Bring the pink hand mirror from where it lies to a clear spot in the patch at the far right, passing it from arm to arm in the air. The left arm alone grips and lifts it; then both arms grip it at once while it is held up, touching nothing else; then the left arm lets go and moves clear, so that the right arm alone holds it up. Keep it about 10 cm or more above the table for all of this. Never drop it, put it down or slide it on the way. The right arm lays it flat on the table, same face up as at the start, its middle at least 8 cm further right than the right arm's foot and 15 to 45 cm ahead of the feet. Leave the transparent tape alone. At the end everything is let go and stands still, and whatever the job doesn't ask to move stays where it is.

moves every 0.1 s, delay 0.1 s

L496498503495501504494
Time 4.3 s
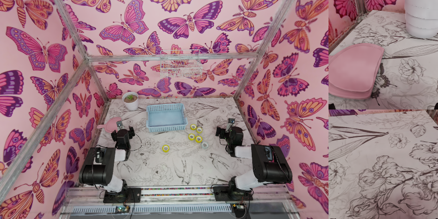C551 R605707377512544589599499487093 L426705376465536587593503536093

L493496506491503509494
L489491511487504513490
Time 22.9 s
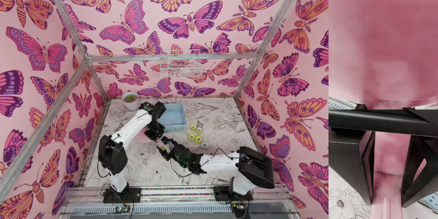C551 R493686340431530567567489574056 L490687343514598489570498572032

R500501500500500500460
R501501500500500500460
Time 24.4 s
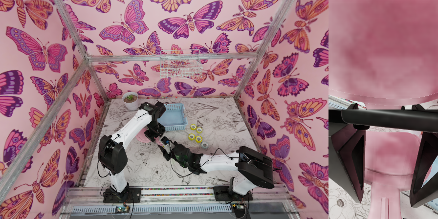C551 R493687340431530566566489574034 L490687343514598489570498571051

hold
L498491501503500498500
L496481503506500496500
L491472505510500493500
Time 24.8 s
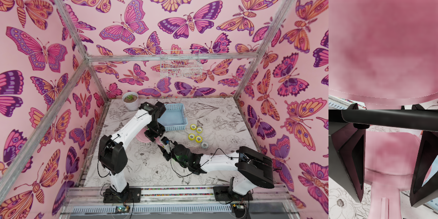C551 R493687340431530566566489574034 L490686343514598489570498571051

L485463507513500490500
R510498502498505500500 L476464509515501488500
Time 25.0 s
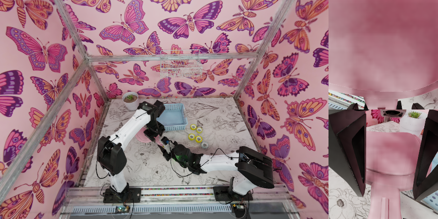C551 R493687340431530566566489574034 L489683344517598493569493572051

R521496504496510500500 L472470509516503488500
R533493506495516499500 L469481506513506489500
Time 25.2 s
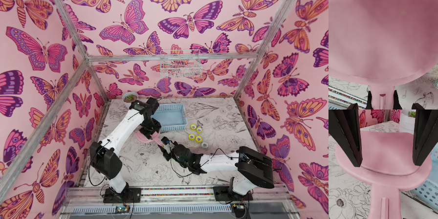C551 R494687340432530567567489573034 L485677346523597502567483572051

R541488508495520500500 L468489502511509491500
R544486509495522501500 L468493501509511492500
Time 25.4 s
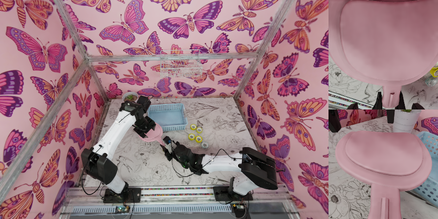C551 R498686341437532570572490569034 L479674348527596508566475571051

R547491509494523500500 L469494500509513492500
R548496508494523499500 L469493499509514492500
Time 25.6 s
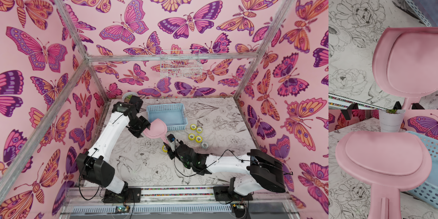C551 R504683342443532576578492562034 L473673348530595510567471569051

R549498508494523498500 L469494497509515492500
R551499508495524498500 L470494496508515493500
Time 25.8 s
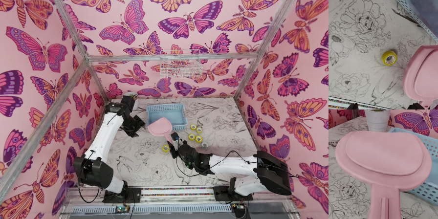C551 R509682343450534580584494554034 L466672349534593513568466565051

R552498507496524498500 L470494494508516493500
R552498506497524499500 L476495492506515494500
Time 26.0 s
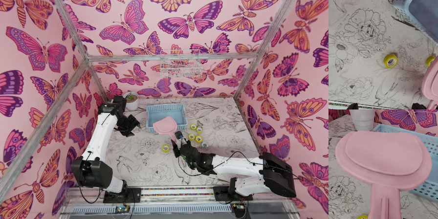C551 R515681344459535584589495546034 L460671350537592515569462561051

R553498506497524499500 L481495492506514494500
R554499506498524498500 L492496493504512495500
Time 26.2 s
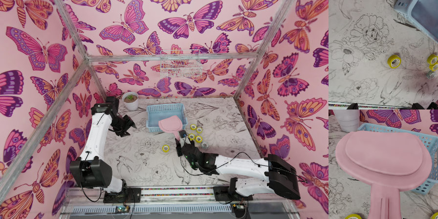C551 R522681344467536587593496537034 L455670350540591516571459557051

R554499505498524498500 L500496495503509496500
R554498503499524498500 L504497497502507497500
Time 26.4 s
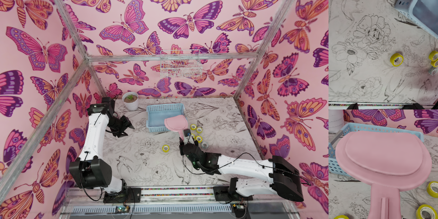C551 R528680345476537590596497527034 L453670349541590515573457553051

R554498503499524498500 L504497498502504498500
R554497502500524498500 L504497499502503498500
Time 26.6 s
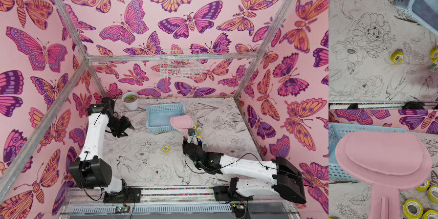C551 R535680346485538591598497517034 L453670348542590514574457552051

R554496502501524498500 L503497499502502498500
R554495500501523498500 L503498499502502498500
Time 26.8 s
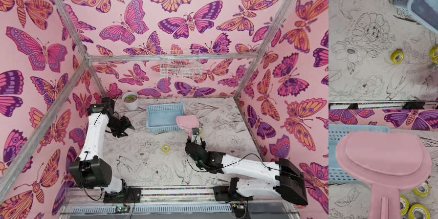C551 R540681346493539592600497509034 L453670348542589514574457551051

R554494499501523498500 L502498499
R554495498502523498500
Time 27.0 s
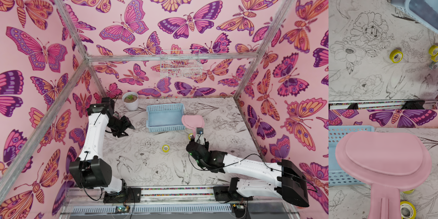C551 R548681347504539592600497497034 L454670348544589514575455549051

R553495498502523498500
R552495497502523498500
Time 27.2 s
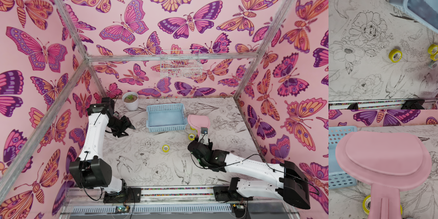C551 R554682347513540591599497487034 L454670348544588514575455549051

R553495496501522498500
R552495494501522498500
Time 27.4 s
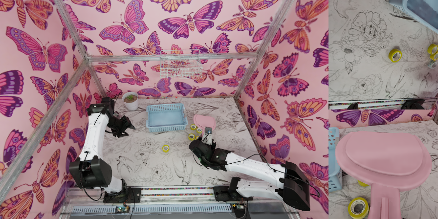C551 R561683347523541589597497477034 L454669348545588515575454549051

R551495493501522498500
R550496492500522498500
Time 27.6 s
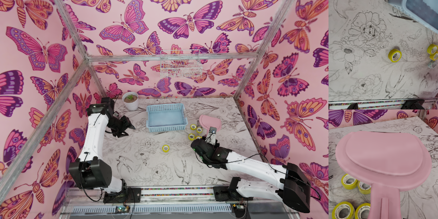C551 R568684347531542585594498467034 L454669348544588515575454548051

R549496491499522497500 L499502500
R549497491499522497500
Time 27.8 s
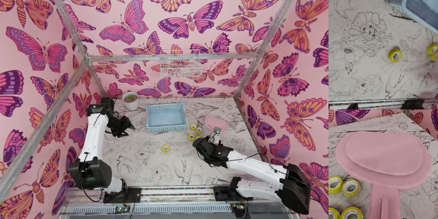C551 R574685346539543581590498457034 L454669348544588515574454549051

R548499491499522497500
R547501490498521496500
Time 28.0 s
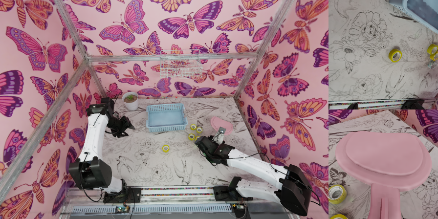C551 R581686346547545576585499447034 L454669348544588515574454549051

R546503490497521496500
R544505489497520496500
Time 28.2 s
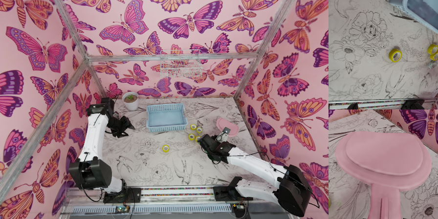C551 R587687345555546570579499438034 L454669348544588515574454549051

R543507489497520496500
R541511488496519496500
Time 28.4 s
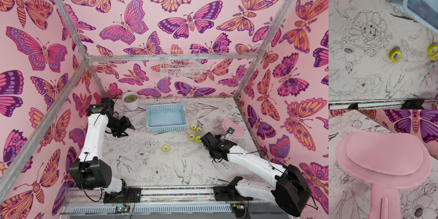C551 R593689344562546563571499430034 L454669348544588515574454549051

R540515487495518496500
R536521487495515496500
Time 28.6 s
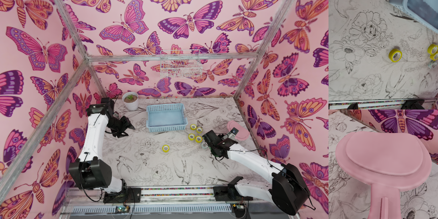C551 R598690344567547558565500424034 L454669348544588515574454549051

R531525488496513496500
R519530491497509497500
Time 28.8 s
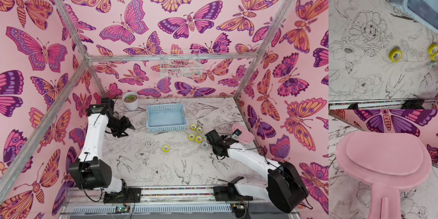C551 R604693343573547550558497418034 L454669348544588515574454549051

R511532494498505497500
R505533496499502498500
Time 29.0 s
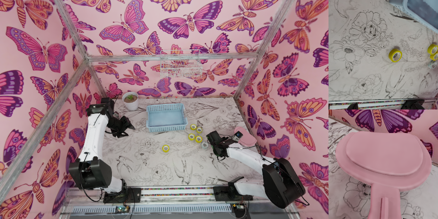C551 R608700341576548544552495415034 L454669348544588515574454549051

R504532497
R502520498
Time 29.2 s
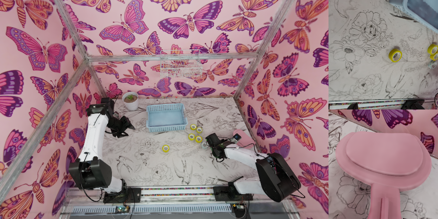C551 R608707341576548543552494415034 L454669348544588515574454549051

R502517499
R502515499
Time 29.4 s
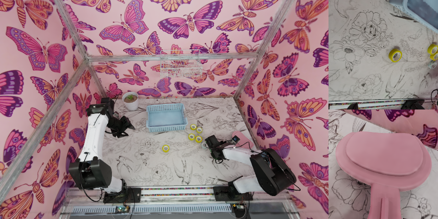C551 R608711341576549543552495415034 L454669348544588515574454549051

R504513496499501497500
R504513494498501496500
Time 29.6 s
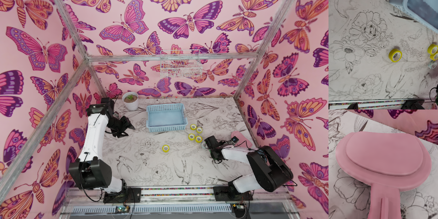C551 R607714341576549544552496415034 L454669348544588515574454549051

R503510495499501497500
R503509494498501496500
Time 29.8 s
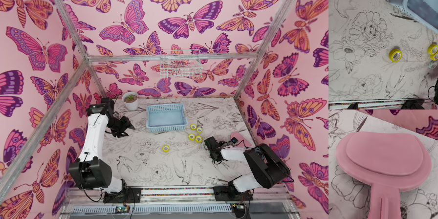C551 R607716342575549544552497415034 L454669348544588515574454549051

R503508493498501496500
R504508493498501497500
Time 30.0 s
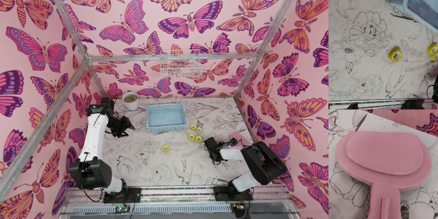C551 R607718342576548544552497415034 L454669348544588515574454549051

R504509492497501497500
R504507492497501497500
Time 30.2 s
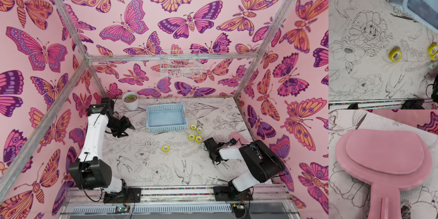C551 R607719342576548544552497414034 L454669348544588515574454549051

R503508492496501497500
R504508491496501497500
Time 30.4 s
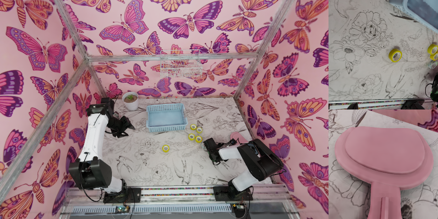C551 R607720342576547544552498414034 L454669348544588515574454549051

R504506491496501497500
R504504491496501497500
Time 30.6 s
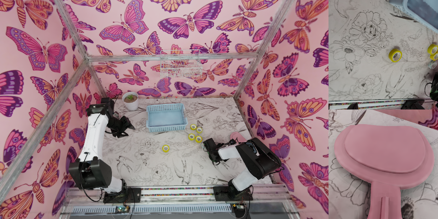C551 R607721342576547544551498414034 L454669348544588515574454549051

R504502491496501497500
R504502490496501497500
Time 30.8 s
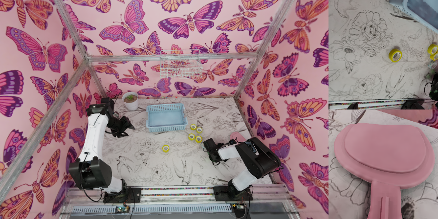C551 R607722342576547544551498414034 L454669348544588515574454549051

R504502490496500497500
R504502490495500496500
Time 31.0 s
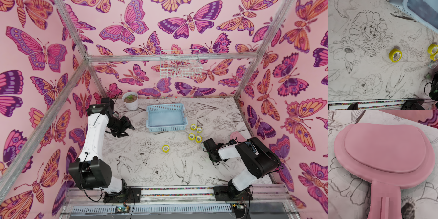C551 R607722342576547544551498414034 L454669348544588515574454549051

R504501491495500496500
R503501492495500497500
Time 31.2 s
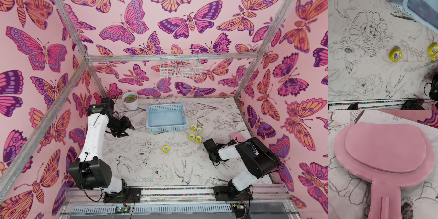C551 R608722342576547544551499414034 L454669348544588515574454549051

R503501493495500497500
R502501494496500497500
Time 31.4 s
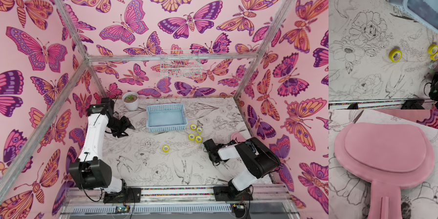C551 R608722341577547544551498414034 L454669348544588515574454549051

R501501496497499498500
R501501498
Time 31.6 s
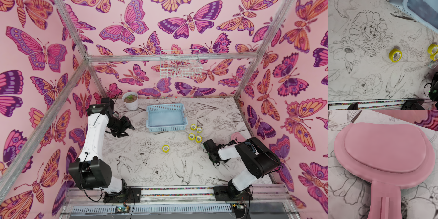C551 R608722340577546543550496414034 L454669348544588515574454549051

hold
hold
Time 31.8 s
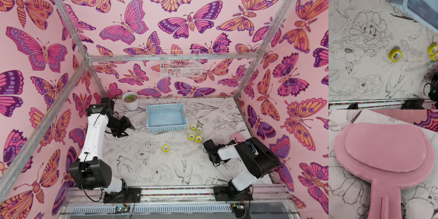C551 R608722340578546543551495414034 L454669348544588515574454549051

R500501499499500500521
R500501499499500501521
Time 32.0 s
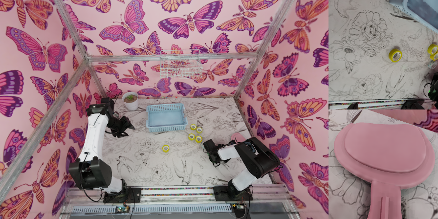C551 R608722340578546543551494414037 L454669348544588515574454549051

R499501500500500501513
R497502503501500503500
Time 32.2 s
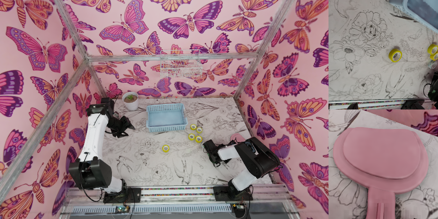C551 R609721339579545542550493414053 L454669348544588515574454549051

R497502503501500503500
R497502503501500503500
R495492501501500502500
R492482500502500501500
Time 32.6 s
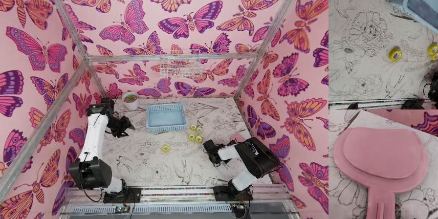C551 R609721339579545542550493414053 L454669348544588515574454549051

R488465497504500497500
R487448497507500492500
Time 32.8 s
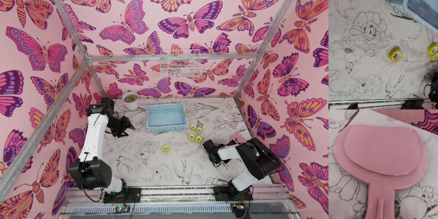C551 R607720339578547542551492415053 L454669348544588515574454549051

R489440495510501488500
R495436492511503483500
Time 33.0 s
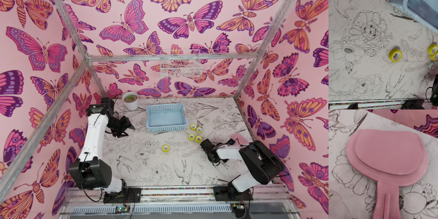C551 R603714339577546544553493415053 L454669348544588515574454549051

R502451492509503484500
R506465494507502487500
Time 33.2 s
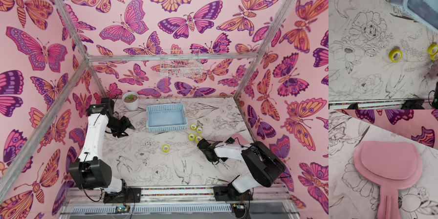C551 R601707338579542545552494415053 L454669348544588515574454549051

R508478497505501490500
R505482501505499492500
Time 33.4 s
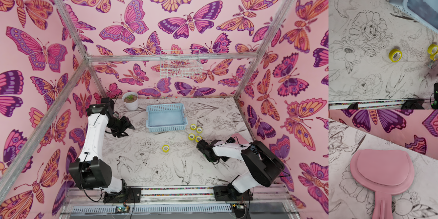C551 R602705336582538543549493413053 L454669348544588515574454549051

R502484505506498493500
R501485506506498494500
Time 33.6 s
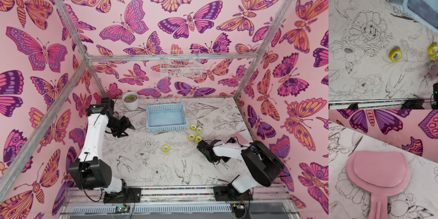C551 R602704336582537543549492413053 L454669348544588515574454549051

R500487506506498495500
R499490505504498496500
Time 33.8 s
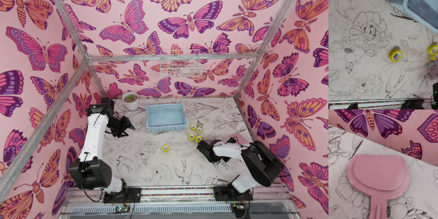C551 R603703336583535544549492413053 L454669348544588515574454549051

R499493505503499498500
R499496503
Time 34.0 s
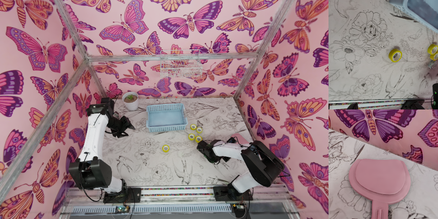C551 R603701337583532545550493413053 L454669348544588515574454549051

R500498501
R500500500
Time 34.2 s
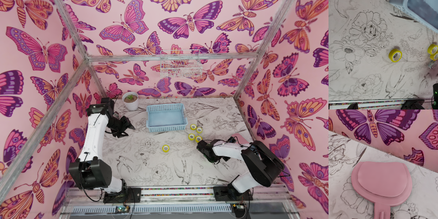C551 R603700337583531546550494414053 L454669348544588515574454549051

hold
hold
